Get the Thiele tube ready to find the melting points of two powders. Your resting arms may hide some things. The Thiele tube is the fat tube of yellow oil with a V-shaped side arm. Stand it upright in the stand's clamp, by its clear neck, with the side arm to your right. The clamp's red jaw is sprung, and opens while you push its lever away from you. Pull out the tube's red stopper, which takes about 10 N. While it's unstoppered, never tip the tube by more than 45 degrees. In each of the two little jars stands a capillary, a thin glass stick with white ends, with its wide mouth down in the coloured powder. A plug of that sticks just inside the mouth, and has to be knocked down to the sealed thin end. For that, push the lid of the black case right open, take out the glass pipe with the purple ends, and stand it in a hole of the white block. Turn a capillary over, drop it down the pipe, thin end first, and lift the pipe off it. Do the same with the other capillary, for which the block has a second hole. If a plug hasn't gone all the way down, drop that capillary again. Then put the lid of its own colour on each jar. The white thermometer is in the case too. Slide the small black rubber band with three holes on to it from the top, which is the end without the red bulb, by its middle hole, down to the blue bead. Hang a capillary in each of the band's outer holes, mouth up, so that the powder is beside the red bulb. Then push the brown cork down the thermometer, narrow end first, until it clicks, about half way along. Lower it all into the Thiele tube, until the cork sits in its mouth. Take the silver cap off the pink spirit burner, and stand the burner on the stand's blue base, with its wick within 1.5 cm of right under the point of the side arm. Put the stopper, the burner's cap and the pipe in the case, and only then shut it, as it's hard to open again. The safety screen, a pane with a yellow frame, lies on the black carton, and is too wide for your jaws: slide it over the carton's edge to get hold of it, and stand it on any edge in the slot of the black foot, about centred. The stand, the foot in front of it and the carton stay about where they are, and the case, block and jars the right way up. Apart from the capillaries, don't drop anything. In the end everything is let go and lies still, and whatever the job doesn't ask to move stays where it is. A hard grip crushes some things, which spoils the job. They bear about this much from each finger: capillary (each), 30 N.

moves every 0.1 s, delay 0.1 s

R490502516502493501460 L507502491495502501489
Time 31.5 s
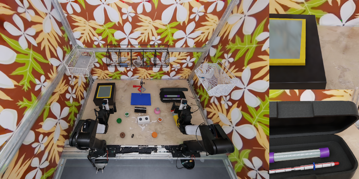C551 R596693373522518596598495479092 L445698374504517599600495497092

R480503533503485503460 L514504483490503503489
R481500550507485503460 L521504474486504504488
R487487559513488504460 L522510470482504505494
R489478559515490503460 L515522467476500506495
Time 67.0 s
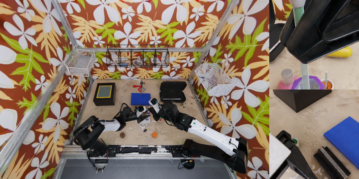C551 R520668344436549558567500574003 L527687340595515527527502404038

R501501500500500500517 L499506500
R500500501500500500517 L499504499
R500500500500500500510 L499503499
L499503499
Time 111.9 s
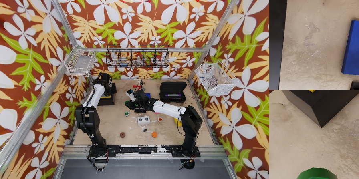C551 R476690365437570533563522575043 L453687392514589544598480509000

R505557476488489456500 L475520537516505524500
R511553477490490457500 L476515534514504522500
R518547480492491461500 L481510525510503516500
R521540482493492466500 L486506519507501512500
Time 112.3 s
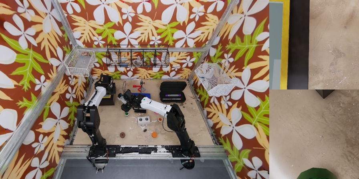C551 R470702363457587524561508579043 L448691398503585553600495503000

R525535484494494474500 L490506513504500508500
R524530486495496480500 L492507509502499506500
R522528488496497485500 L494509506500499505500
R516525490497497489500 L494510505499499504500
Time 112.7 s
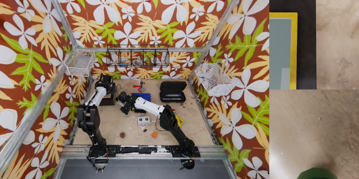C551 R473710361471594520559501581043 L447690400500582557600499502000

R512520491497497492500 L496509504499500503500
R512518491497498493500 L497506503
R510516491497498493500 L498501501
R510514491497498493500
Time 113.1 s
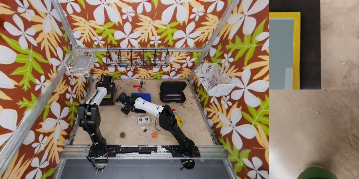C551 R474712361473594519558500581043 L446692401498583556600502502000

R509513492497498494500
R509512492497498494500
R509511492498498494500
R509509493498499495500
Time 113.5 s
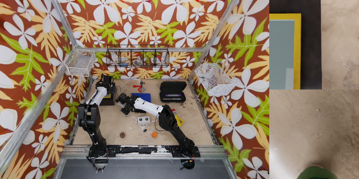C551 R475713360475595519558499582043 L446692401497583556600502502000

R507507495498499496500
R504503497
hold
hold
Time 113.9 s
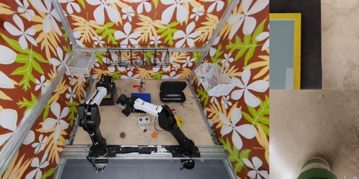C551 R477715358479596516557499582043 L446693401497583556600502502000

R499498501
R498498502
R498498502
R498498502
R498498501
R498498502
R499498501
R499498501
hold
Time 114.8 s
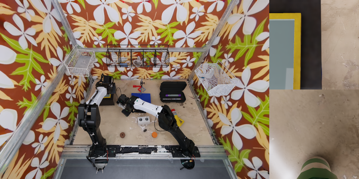C551 R477715358479596516557499582043 L446693401497583556600502502000

hold
R500502500 L500506508
R500506500499500499500 L500513515
R501508500 L500518520
R501510499499500498500 L501521524
R502511499 L501514521
R502510499499500498500 L501507517504500500500
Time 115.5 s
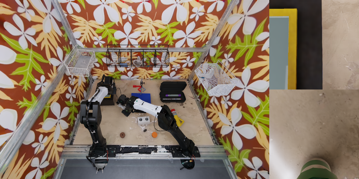C551 R477717358480597516557499582043 L446701404497585553600502502000

R501508499 L501503514505500500500
R501507499 L501505512504500500500
R501505500 L500507508
R501503500 L500509506
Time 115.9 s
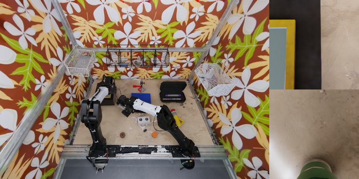C551 R477719358480597515557499582043 L447700406498583556600502502000

R501502500 L500509504
R501503500 L500509504
R501502500 L492508503
R501503500 L484508503
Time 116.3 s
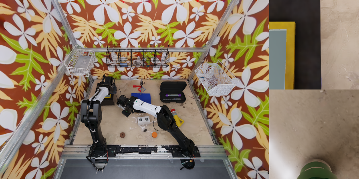C551 R477719358480597515557499582043 L447700407498582557600502502000

R501502500 L477507502
R501502500 L472506502
R501502500 L473505502
R501502500 L472505501
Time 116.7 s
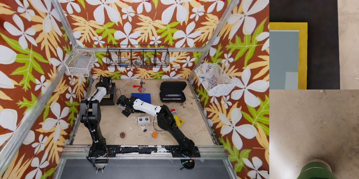C551 R477719358480597515557499582043 L440700407498582557600501502000

R501502500 L471506500
R501502499 L470506500
L472506500
L473506500
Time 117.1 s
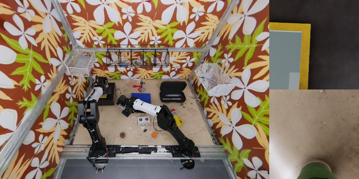C551 R477719358481597515557498582043 L432700407498582557600500502000

L481506501
L488506501
L493505502
L495504502
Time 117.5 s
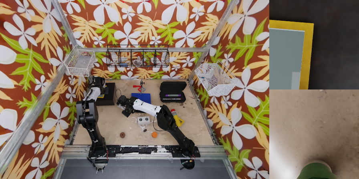C551 R477719358481597515557498582043 L429701407498583556600501502000

L494504502
L494504502
L494503502
L495503502
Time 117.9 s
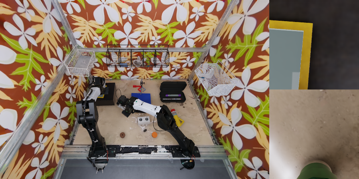C551 R477719358481597515557498582043 L429701407499582557600501501000

L496503501
L497503500
L498503499
L498503499
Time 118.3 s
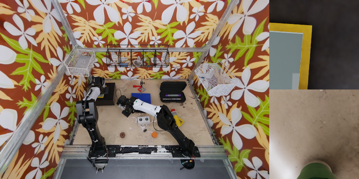C551 R477719358481597515557498582043 L428701408499582557600501501000

L498503498
L499503498
L499503498
L499503498
L499503498
L499503498
L499502498
R500500500500500500515 L502492498
R500500500500500500515 L504481498
R500485501500500500510 L506474498
R499469502 L508468499
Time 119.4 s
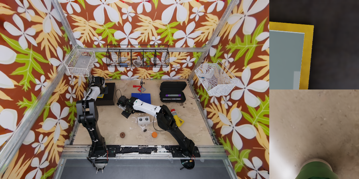C551 R478720357482597514557498582057 L427701407497584554600503502000

R511463503503503503500 L510469502503501499500
R524466503504506505500 L511474503504501498500
R550469501507510507500 L512478503505502497500
R559460508512514513500 L512479504506502497500
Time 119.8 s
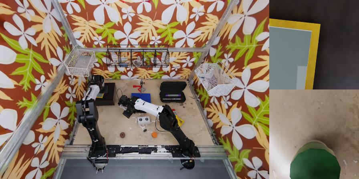C551 R486717353486598514558497582057 L426698406494586551600504504000

R566454518517518519493 L513478506506502497500
R563454525521520522493 L513478506507502497500
R562462525522521522500 L511479506507502497500
R562469523521520521500 L509480505506502498500
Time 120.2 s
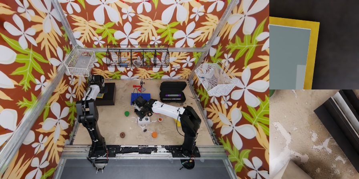C551 R514708353480594529572494570051 L427698406495586551600504504000

R564475522521519520495 L506481505506502498500
R565476522521519520495 L503484505505501499500
R559480520520517518500 L501490503503500500500
R551482519519514516500 L500497502
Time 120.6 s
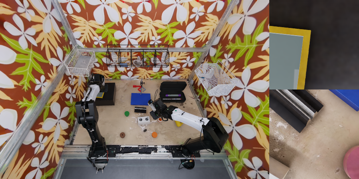C551 R541707355477585547586495551046 L428693407497583556600502503000

R534482519517509514500
R523483517514505512500 L500503500
R507481515512501509500 L500503500
R497481513509499507500 L500503500
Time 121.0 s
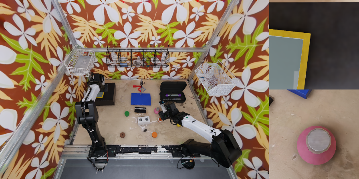C551 R554707357477579557591497541046 L429693407497583556600502503000

R492482511508498506500 L499502500
R493483510507498506500 L499502500
R493484510506499505500 L499502500
R494485509506499505500 L499502500
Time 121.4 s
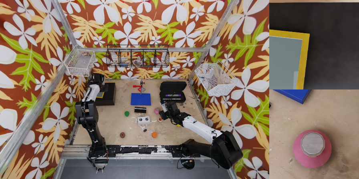C551 R554706358475577559591498541046 L429693407497583556600502503000

R495486508505499504500 L499503500
R496488506504499503500 L499503500
R498492504503500502500 L499503500
R499495503 L500503500
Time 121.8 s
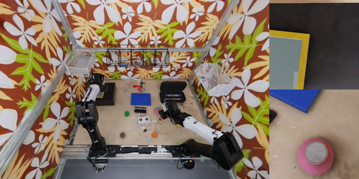C551 R552703359472574561590499543046 L429692407497583556600502503000

R500496503 L499503500
R500498502 L500503499
L500503499
L499503499
L500503499
L500503499
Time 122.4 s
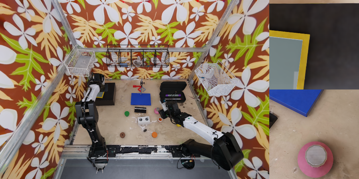C551 R552702360472573562591499542046 L429692408497583556600502503000

L500503499
L500503499
L500503499
R497509508 L500503499
R493517516 L500503499
R491522521 L500503499
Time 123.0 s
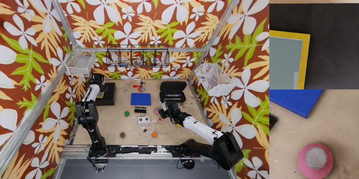C551 R551704361472573562591499542046 L429692408497583556600502503000

R491522521 L500502499
R491516521 L500502499
R491512520503500501500
R494507515
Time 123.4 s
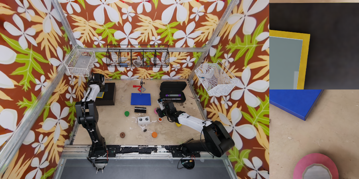C551 R549712367472574561591499542046 L429693408497583556600502503000

R497503509
R499501505
R500502502
R500504501
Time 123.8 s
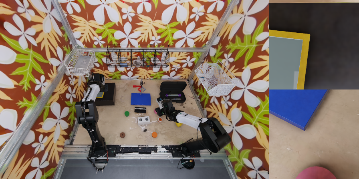C551 R548711369472573563591499542046 L429693408497583556600502503000

R501504500
R501504499
R501502499
hold
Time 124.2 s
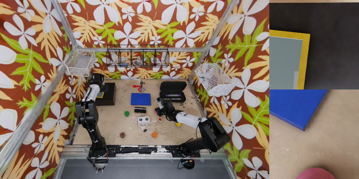C551 R548712369472573562591499542046 L429693407497583556600502503000

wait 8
R500501499499500500476
R500501499499500500476
R500501499499500500487
hold
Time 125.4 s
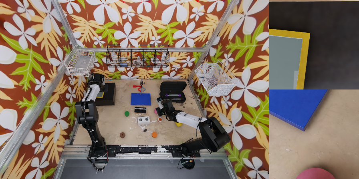C551 R548712369472573562591499542026 L429693407497583556600502503000

hold
hold
R501501499500500500506
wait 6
R500493500 L513496489501506499514
R499484501 L526493478501511499512
R499473501 L546483462502519499519
R499463502 L562464456506525499510
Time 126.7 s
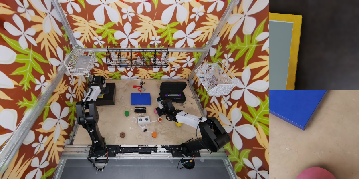C551 R548711369472574561591499542026 L434699400501586550600501496016

R505462508501503501500 L572454454509530498506
R512469513501505501500 L576456454509531498500
R530485527500510500500 L577467456506531498529
R544495537500514500500 L579476456503531498529
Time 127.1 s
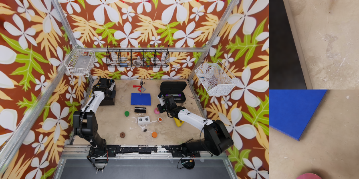C551 R552702373476573563593499537026 L458687386518582554594501467035

R554501549501518500500 L580480459502531498516
R556503555501518500500 L580481459503531497500
R554500559504518501500 L580482463503530497515
R553495562506518501500 L581482466504530497515
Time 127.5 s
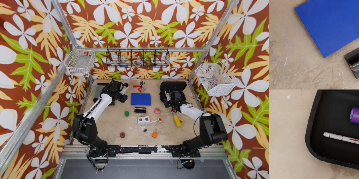C551 R574707388492577563599499515026 L484685373535582545578500438057

R545493556507515501500 L582487472504530496521
R538494551507514501500 L585492479505529496513
R523502540506509501500 L582510486504527496507
R512510533505506501500 L580522491505526495500
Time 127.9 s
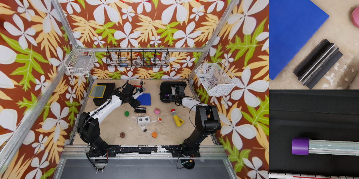C551 R589709402501575566600499500026 L510687363547582531556500417078

R504514523505503500500 L574533497505524494500
R500513518505502500500 L572537503506522493500
R500509515506502500500 L566531507507519492500
R500509512506502500500 L561525508508518491500
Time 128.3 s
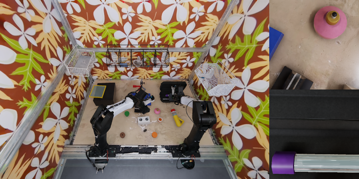C551 R590716406502576565600499499026 L529707359551584518536498407078

R500506509505502500500 L550511508508514490500
R500505505503502500500 L542502509508512490500
R500500505503501500500 L530491508507508491500
R500498505503501500500 L522485508506506492500
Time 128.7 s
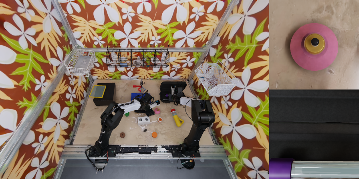C551 R590718407502574567600499498026 L539716360556582515526500404078

R500499504 L515483506504504493500
R500500503 L513483505504504494500
R500500503 L512485504503503495500
L511486504503503495500
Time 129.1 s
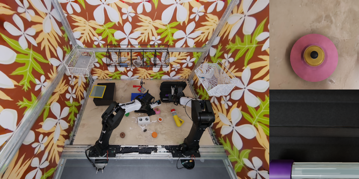C551 R590718408502573568600499498026 L541715361557580515525501403078

L509488503502502496500
L506493501501502497500
L503497499
L501499500
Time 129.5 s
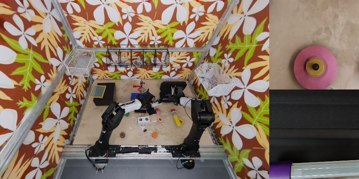C551 R590718408503573569600499497026 L543712362561578516523502403078

hold
hold
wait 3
L507511501
L515521502
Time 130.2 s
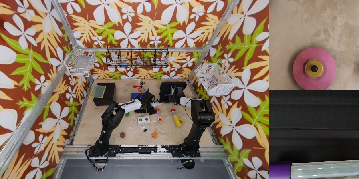C551 R590718408503573569600499497026 L544712362561577516523502403078

L519528503
L519529503
L516523505
L516516508501497500500
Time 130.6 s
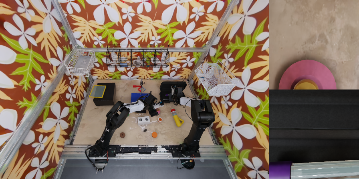C551 R590718408503573569600499497026 L550722361561578513520500402078

L510508508502496500500
L505504506501496500500
L500502504501496501500
L498502504500497501500
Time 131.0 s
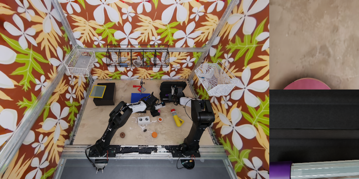C551 R590718408503573569600499497026 L553723362562578514520501402078

L498502504500497501500
L498502503500497501500
L498503503
L498503502
L499502501
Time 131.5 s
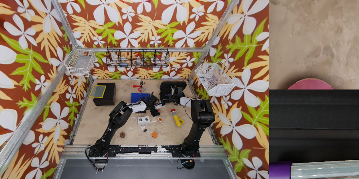C551 R590718408503573569600499497026 L553723363561578515523502403078

hold
hold
hold
L500500500500500500470
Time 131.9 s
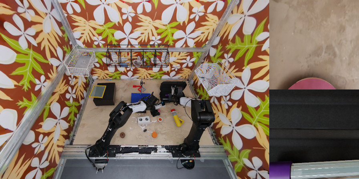C551 R590718408503573569600499497026 L552724363560578516523502403078

L500500500500500500470
L500500500500500500484
L500500500500500500493
L500500500500500500493
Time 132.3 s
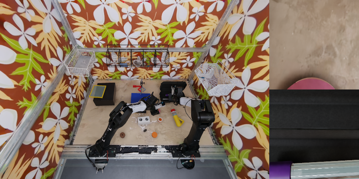C551 R590718408503573569600499497026 L552724363560578516523502403056

L500500500500500500493
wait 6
R500500500500500500514 L498489505499495501490
R500500500500500500514 L495478510499489501490
R500486496500500500509 L489474520499478501490
R500472492 L486470527500469500490
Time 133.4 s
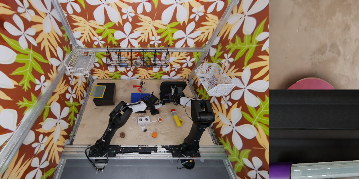C551 R590718408503573568600499497040 L551723365557580519531500405056

R496463486500496499500 L482466534502460498490
R493453484501491498500 L478462538504454496490
R492460468500486497505 L475458541506450495490
R491475450496482496505 L474455542507448494490
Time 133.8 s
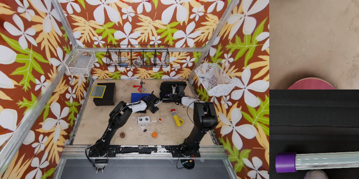C551 R589708404501573569600497501042 L546723373543582537564501424056

R490489428492479495500 L476453542507449493490
R490496417490478494500 L474454546509448494490
R485497414489479495500 L472466547508452495490
R479496414488480496500 L472487540505458498490
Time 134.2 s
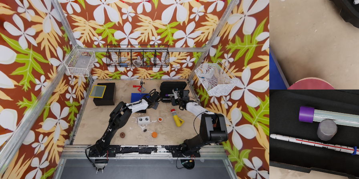C551 R587705381494578562598492519044 L544713383527578557591499459056

R470498415487477496510 L472507529501468502490
R462501413485474495510 L473517521498476505490
R458505413483475495505 L471511517499484504490
R459507414482479494500 L472500519502488502490
